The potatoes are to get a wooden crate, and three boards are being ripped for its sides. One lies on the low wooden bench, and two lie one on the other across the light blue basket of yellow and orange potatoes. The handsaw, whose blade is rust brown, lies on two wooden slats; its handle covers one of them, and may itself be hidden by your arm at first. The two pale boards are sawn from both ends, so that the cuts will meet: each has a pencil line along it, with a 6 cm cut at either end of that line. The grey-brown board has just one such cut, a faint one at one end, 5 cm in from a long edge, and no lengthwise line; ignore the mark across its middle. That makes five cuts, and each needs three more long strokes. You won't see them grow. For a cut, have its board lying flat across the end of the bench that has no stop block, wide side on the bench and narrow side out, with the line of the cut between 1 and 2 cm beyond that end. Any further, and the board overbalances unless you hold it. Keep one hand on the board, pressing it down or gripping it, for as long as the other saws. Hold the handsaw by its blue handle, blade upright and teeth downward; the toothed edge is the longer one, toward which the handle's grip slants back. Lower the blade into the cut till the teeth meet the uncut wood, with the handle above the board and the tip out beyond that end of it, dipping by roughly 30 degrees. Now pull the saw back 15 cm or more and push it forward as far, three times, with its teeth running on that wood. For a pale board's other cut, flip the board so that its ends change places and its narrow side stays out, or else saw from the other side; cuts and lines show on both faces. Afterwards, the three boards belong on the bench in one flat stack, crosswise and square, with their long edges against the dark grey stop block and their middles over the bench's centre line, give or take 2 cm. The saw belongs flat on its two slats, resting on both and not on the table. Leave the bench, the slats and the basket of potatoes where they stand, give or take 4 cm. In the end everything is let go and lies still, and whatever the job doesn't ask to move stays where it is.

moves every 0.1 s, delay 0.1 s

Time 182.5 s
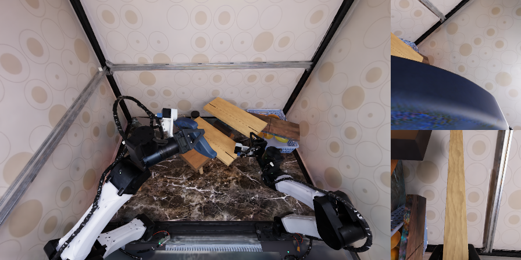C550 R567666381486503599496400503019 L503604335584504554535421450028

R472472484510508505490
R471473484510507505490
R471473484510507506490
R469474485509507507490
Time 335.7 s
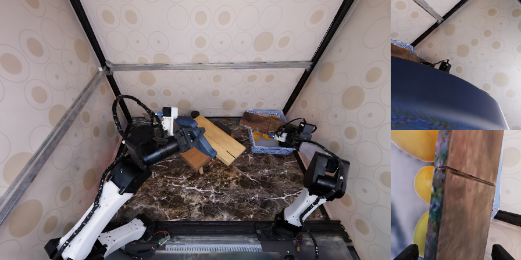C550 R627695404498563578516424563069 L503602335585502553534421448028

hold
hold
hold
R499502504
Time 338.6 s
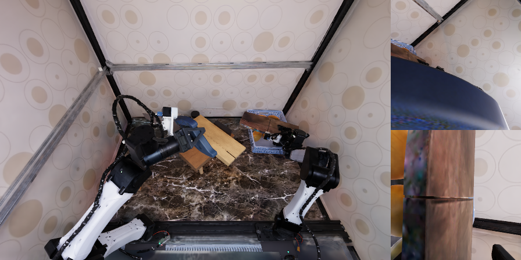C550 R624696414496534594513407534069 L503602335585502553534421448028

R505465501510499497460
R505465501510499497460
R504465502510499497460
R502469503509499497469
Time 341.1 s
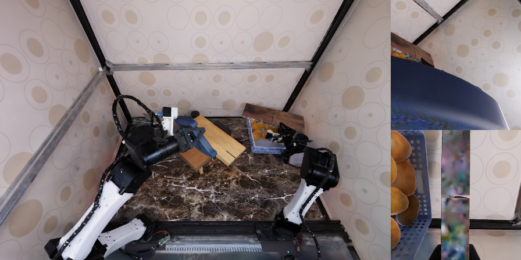C550 R624683413496502600501400502019 L503602335585502553534421448028

R502497500
R501497500
hold
hold
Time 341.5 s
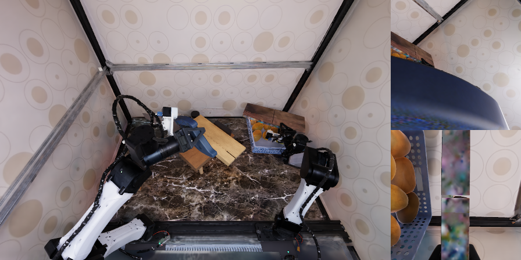C550 R625682413498501600501400501019 L503602335585502553534421448028

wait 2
R505497494501508499490
R510495488503517499490
R506496477503524499490
R499491470504527498490
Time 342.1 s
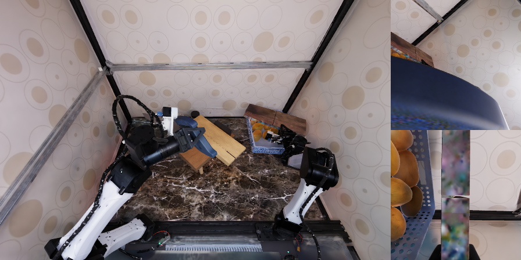C550 R627687410510504599502400504019 L503602335585502553534421448028

R492483465506527497490
R491475464508527496490
R492472464510527495490
R495474463510529495490
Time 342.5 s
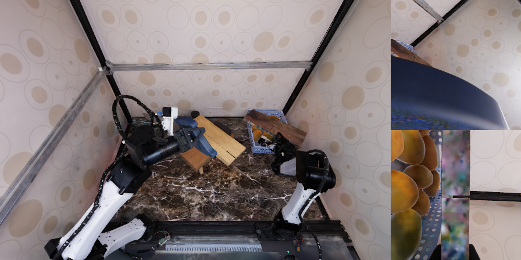C550 R620691399531507595502400507019 L503602335585502553534421448028

R497479461509529495490
R497482460507529496490
R495484461506527497490
R493485463506526497490
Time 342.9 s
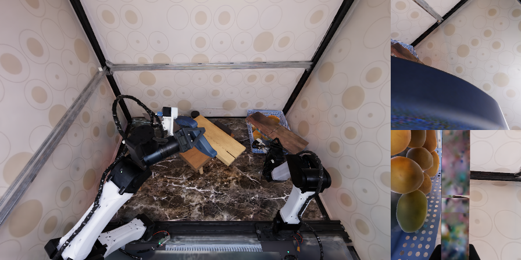C550 R614691389552504585500400505019 L503602335585502553534421448028

R491486469506521498490
R491489473505517498490
R493496480504512499490
R493502485503508500490
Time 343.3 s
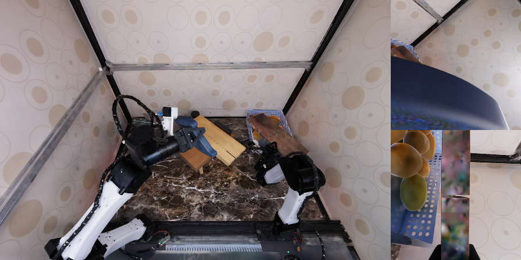C550 R609690382564501577498400502019 L503602335585502553534421448028

R496508491502505501490
R497513494501503501490
R498513496501502501490
R497512497501501501490
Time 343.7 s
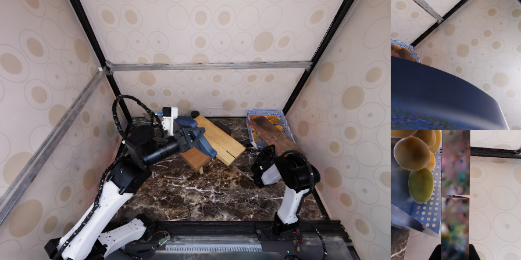C550 R608695380567503574498400507019 L503602335585502553534421448028

R497504498503500501490
R498499498504500501490
R498498499503500500490
R498498499503500500490
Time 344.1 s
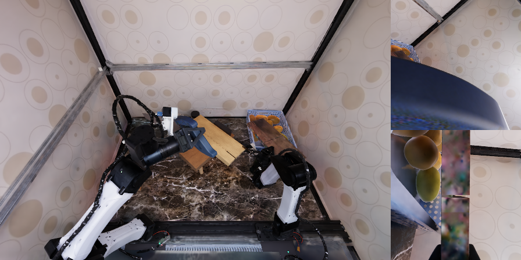C550 R607696380568504573499400507019 L503602335585502553534421448028

R498498499503500500490
R498497499503500500490
R498497499503500500490
R499496499
R499496500
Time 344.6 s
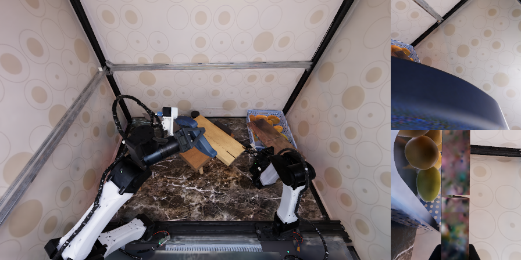C550 R607697380568503573499400506019 L503602335585502553534421448028

R499496500
R500495500
R500495500
R500495500
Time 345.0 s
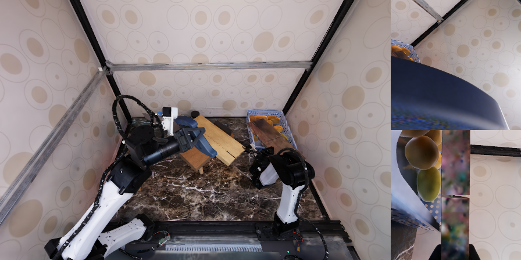C550 R607697380568503573499400506019 L503602335585502553534421448028

R500499500502499501490
R500502499502500502490
R500505499502500503490
R500508499501500503490
R500509500
R500509500
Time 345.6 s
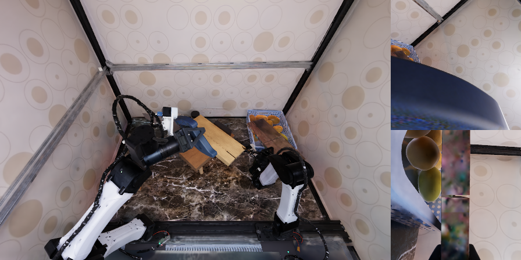C550 R607698380568503573501400504019 L503602335585502553534421448028

R500508500499500501540
R500506500498500501540
R500505500498500500540
R500508500496500500521
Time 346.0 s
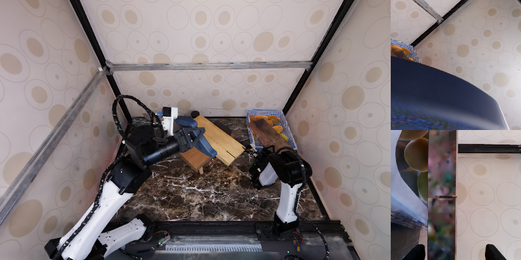C550 R607697380568502573502400500062 L503602335585502553534421448028

R501510500494500499515
R501511500494500499506
R501512500494500499500
R501512500494500499500
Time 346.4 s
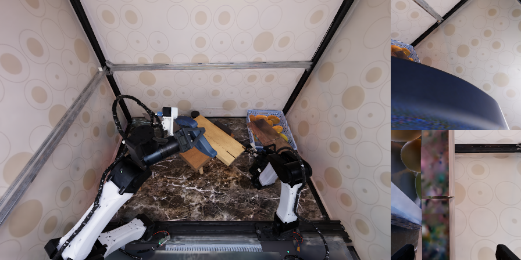C550 R607697380568501573503400499077 L503602335585502553534421448028

R500512500493500499500
R501512500493500499500
R501512500493500499500
R501512500493500499500
R500512499493500499500
R500511499493500499500
R500510499494500499500
R500508499495500499500
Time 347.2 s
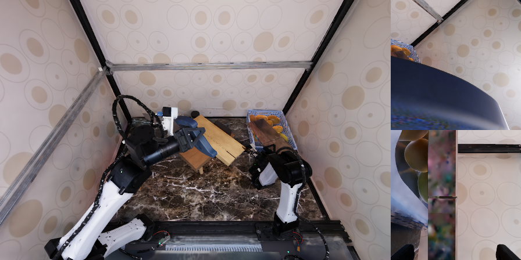C550 R607699380568503573502400502077 L503602335585502553534421448028

R500504500497500499500
R493504501497491500500
R487504502497483502500
R481505495494473503500
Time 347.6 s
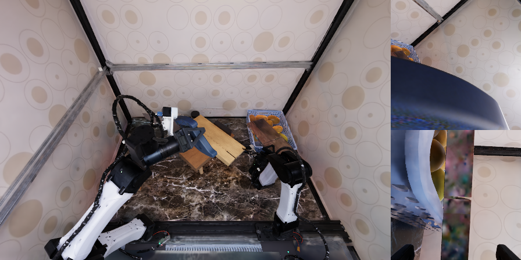C550 R606702380564507576502400508077 L503602335585502553534421448028

R480502489493467505500
R482495483495464505500
R482491481497462506500
R484493481499463504500
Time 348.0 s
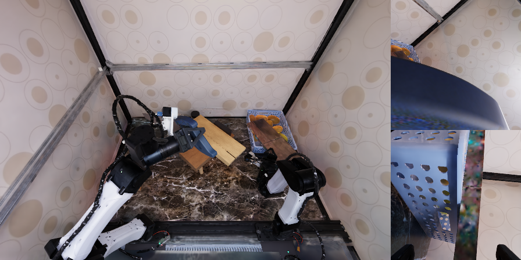C550 R604702373539516591504401516077 L503602335585502553534421448028

R485494482500464502500
R487498483499466500500
R487497483500466499500
R487496483502467498500
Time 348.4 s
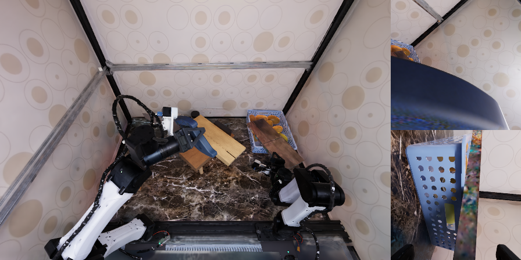C550 R607702367514519597504402519077 L503602335585502553534421448028

R487498482502466498500
R488496482503466498500
R490492483506467498500
R496491490508468499500
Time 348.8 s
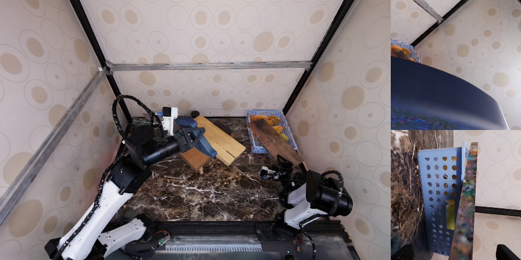C550 R610701362492518598502402518077 L503602335585502553534421448028

R504491496509469499500
R511491501510472499500
R514490502511474499500
R512493502510477499500
